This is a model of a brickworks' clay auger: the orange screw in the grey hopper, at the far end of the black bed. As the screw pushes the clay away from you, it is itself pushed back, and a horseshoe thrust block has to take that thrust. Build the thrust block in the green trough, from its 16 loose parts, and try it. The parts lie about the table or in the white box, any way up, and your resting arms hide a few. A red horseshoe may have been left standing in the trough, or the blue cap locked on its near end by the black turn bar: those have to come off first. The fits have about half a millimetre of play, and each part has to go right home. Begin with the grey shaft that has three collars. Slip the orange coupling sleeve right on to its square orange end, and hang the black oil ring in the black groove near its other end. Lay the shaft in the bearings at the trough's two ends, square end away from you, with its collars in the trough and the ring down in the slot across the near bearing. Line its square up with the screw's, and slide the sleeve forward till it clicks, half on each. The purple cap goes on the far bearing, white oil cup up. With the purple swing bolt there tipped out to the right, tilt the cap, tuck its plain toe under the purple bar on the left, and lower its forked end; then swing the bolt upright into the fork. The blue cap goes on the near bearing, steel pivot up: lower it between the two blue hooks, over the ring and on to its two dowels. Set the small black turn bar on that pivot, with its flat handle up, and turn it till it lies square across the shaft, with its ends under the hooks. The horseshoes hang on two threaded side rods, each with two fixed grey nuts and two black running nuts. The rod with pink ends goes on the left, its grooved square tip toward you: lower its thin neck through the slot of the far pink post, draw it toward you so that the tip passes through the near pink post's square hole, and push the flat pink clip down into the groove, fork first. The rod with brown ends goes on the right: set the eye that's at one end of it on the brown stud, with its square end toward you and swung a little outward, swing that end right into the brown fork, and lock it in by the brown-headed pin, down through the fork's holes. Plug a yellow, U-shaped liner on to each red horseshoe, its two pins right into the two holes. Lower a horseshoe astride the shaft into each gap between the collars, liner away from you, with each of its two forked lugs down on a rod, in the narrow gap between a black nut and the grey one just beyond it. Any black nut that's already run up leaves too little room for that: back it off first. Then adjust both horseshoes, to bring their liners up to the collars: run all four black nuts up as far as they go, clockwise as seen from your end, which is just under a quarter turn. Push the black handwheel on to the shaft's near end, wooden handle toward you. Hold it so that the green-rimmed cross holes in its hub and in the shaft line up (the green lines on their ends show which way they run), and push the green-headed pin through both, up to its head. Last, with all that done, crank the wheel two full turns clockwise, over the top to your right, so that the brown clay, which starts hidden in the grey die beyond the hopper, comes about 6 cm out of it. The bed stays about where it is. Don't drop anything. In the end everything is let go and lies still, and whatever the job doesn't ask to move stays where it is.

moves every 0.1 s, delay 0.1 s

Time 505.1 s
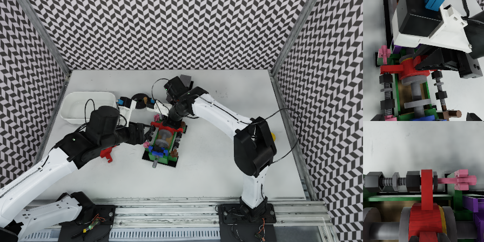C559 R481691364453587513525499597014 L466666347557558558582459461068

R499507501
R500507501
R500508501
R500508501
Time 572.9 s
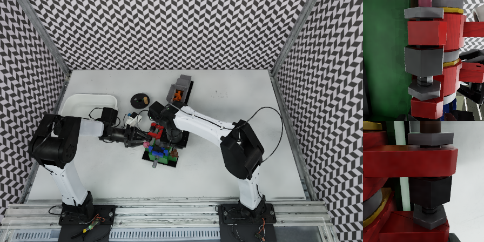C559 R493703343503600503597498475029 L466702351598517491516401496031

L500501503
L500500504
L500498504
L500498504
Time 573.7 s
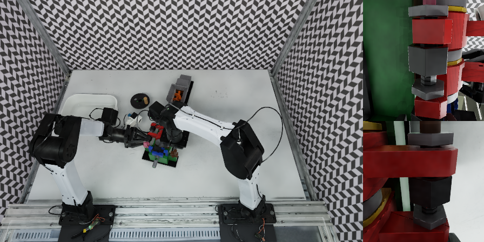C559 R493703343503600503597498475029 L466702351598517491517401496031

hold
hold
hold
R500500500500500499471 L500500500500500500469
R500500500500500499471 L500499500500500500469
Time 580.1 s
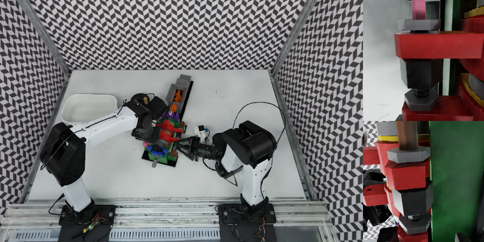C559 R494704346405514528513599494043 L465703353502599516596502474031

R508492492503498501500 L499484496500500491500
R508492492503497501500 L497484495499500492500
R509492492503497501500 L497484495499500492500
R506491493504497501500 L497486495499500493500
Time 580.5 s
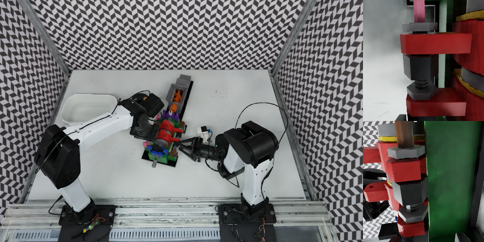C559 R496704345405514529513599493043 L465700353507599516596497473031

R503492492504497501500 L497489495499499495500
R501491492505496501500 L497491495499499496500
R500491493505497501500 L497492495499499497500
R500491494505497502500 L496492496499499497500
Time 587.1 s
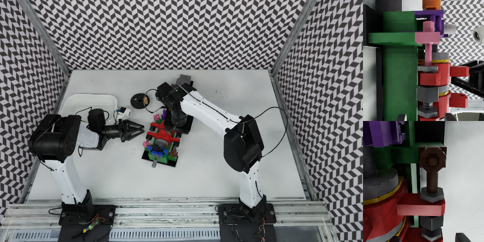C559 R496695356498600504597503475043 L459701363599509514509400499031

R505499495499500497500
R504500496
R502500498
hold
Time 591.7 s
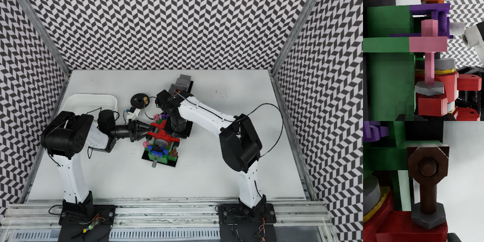C559 R496704355500600503597501475030 L468702364599509513509400498031

R500498501 L500497500
R499498501
R499498501
R499498501
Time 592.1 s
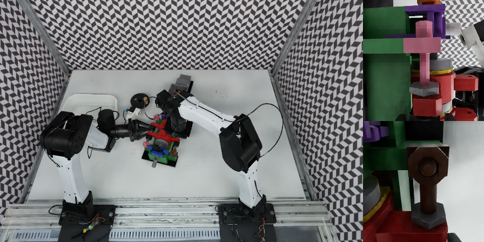C559 R496704355500600503597501475030 L468702364599509513509400498031

R499498501
R499498501
hold
hold
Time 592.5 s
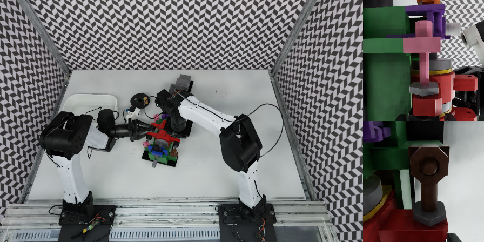C559 R496703355500600503597501475030 L468702364599509513509400498031

R500501500500500499470 L500500499500500499469
R500501500500500499470 L500500499500500499469
R500501501500500499479 L501499499500501499478
R500501501500500500479 L501499499500501499478
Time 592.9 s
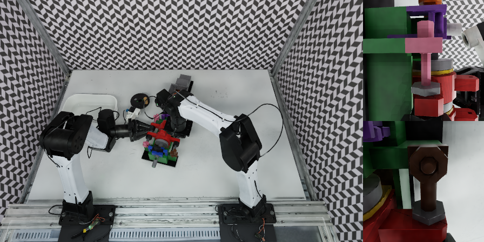C559 R496703355500600503597500475022 L468702364599509513510400498023

R500501501500500500479 L501499499500501499478
hold
hold
hold
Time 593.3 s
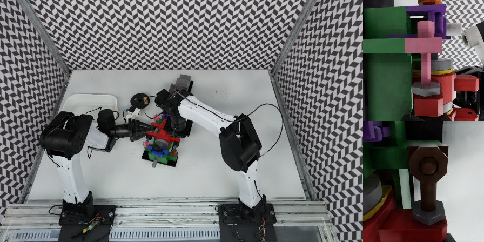C559 R496703355500600503597500475022 L468702364599509513509400498023

hold
hold
hold
R499499501503500508490 L500496501503500504490
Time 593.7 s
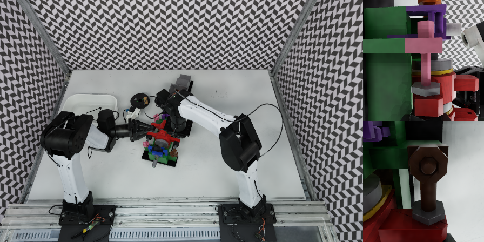C559 R496703355500600503597500475022 L468702364599509513509400498023

R499496501505500516490 L501492502506500507490
R499495500506500522490 L501493502507500512490
R498493502507499525490 L501494503507500515490
R498493502507499525490 L501494502508500518490
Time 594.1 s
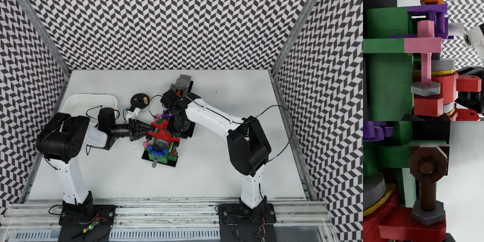C559 R496703355481598508595521476022 L468702364597518513519402496023

R497492502507499525490 L500495502509500520490
R497492502508499524490 L500495502509500523490
R497492502508499524490 L500495502510500525490
R497492502508499525490 L500495502510500526490
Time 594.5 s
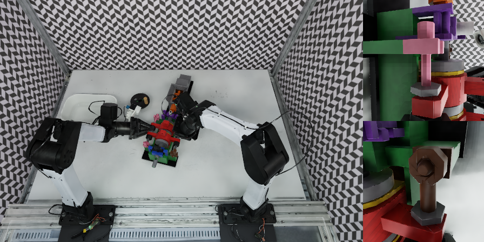C559 R496703355459590514587543478022 L468702364592537515538408491023

R497492502508499525490 L499494502511500527490
R496492502508500525490 L499494502511501527490
R497492501507501525490 L498494502511501528490
R497491501507501525490 L498494502510501527490
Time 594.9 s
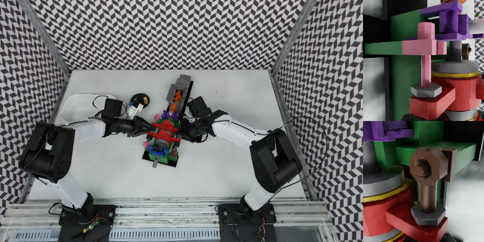C559 R496703355439577519575564481022 L469702364580557518560421485023

R496491501507500525490 L498494502510501527490
R497494501507500524490 L498494502510501527490
R497496500506500524490 L498494502510501527490
R498498500506500524490 L497495501510501527490
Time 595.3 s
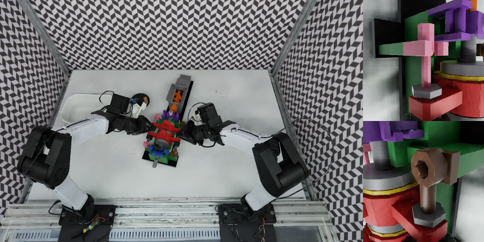C559 R496702356425562522561578485022 L468702365565573522576437481023

R498500500505500524490 L497496501509501527490
R498500500504500521490 L497499501508502526490
R498500499504500519490 L497502501507502524490
R498500499503501515490 L497504500505502521490
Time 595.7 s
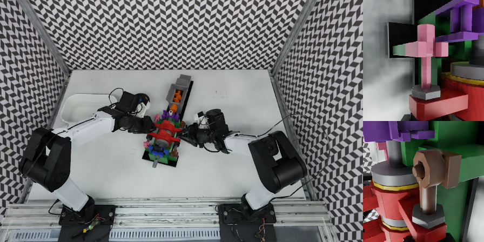C559 R496702356412541524540591490022 L468703365544585527589461478023

R499500500503501514490 L497503500504502519490
R500500500502502513490 L497503500504502519490
R500500500503502513490 L497503500504502519490
R500500501503502513490 L497503500503502519490
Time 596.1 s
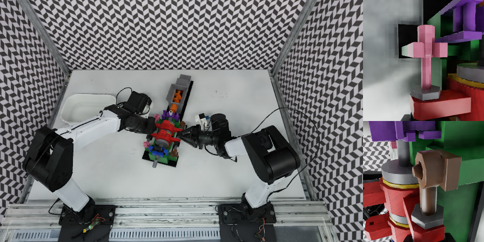C559 R496702356407527525527596494022 L468703365531590531594476476023

R500500500503502513490 L497503500503502518490
R500500500503502512490 L497503500503502518490
R499500502503503512490 L497503500504502517490
R498500503503504511490 L497503501504501517490
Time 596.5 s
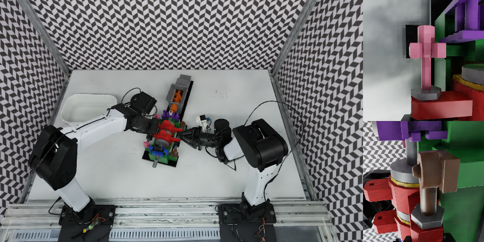C559 R496702356405515525515599497022 L468703365519592534596489476023

R498500503502504508490 L498503501503501513490
R498500503501504504490 L498503501502501510490
R499501503500503501490 L498503501501501507490
R500500500500500500490 L500500500500500500490
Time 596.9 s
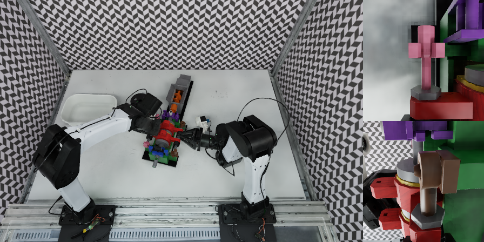C559 R496702356404508526508600499022 L468703365513592536597496475022

hold
R500499500
hold
R500499500500500500523 L500500500500500500514
R500499499500500500523 L500500500500500500509
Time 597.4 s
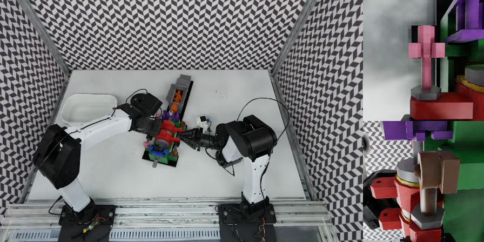C559 R495702356404508526508600499024 L468703365513592536597496476023

R500499499500500500519 L500500500500500500507
R500497499 L495502499500501503500
R501497499 L496501498499501500500
R503498499 L496499498499501497500
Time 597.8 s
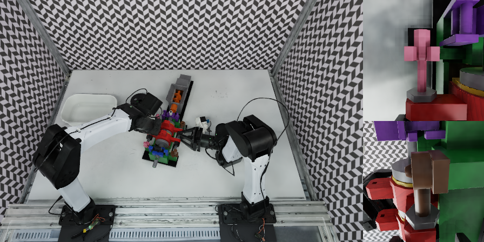C559 R496703356404510526509600497043 L469702365515592536597494476031

R507498498 L496496496498501495500
R510497496 L496493495498502494500
R511497495 L495491494498502495500
R510496494 L494489494498502496500
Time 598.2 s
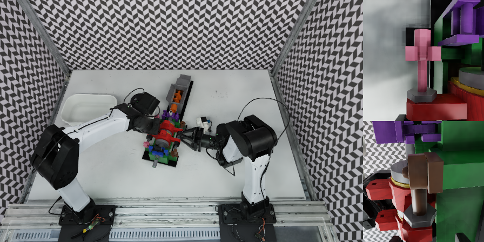C559 R498704356404511528510599495043 L469702365521591534596486477031

R508493493504498501500 L493488493499502496500
R508492492504498501500 L493488492498502497500
R508491492504498501500 L492487491498502497500
R506489493505497502500 L493490490498502498500
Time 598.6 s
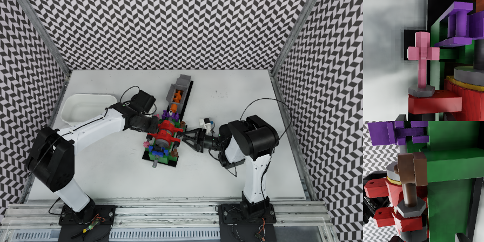C559 R500705355405512528510599493043 L469699365526590534595481477031

R503488495506497502500 L493494490498502500500
R501487495506497502500 L489500490498502503500
R500488495506498502500 L486505491497501506500
R501488495506498502500 L485506491496500506500
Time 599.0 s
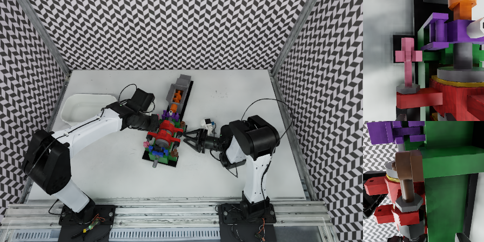C559 R501705355405511528510599494043 L471696365532588535594476475031

R501488496506498502500 L485506490497500507500
R500489497505498501500 L486506491497500507500
R500491498504499501500 L487505492497500506500
R500495499 L491504496498500504500
